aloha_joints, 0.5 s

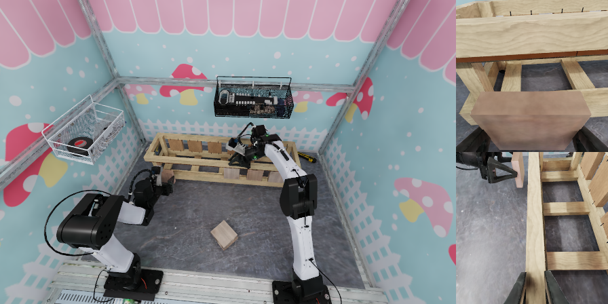R joints 17 133 127 -61 -51 -60, 457 -23 179, 0 81 -58, 100 -1 -1, 19. L joints 0 94 21 58 3 2, 402 296 99, 96 -5 -26, -6 -100 -3, 77. Camera -105 -41 824, 70 4 -72, 7 -100 1
[0.006, 1.634, 0.371, 1.007, 0.058, 0.040, 0.82, 0.305, 2.314, 2.216, -1.063, -0.886, -1.051, 0.20]

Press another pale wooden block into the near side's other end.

[0.018, 1.744, 0.357, 1.292, 0.048, -0.003, 0.38, 0.305, 2.314, 2.216, -1.063, -0.886, -1.051, 0.00]
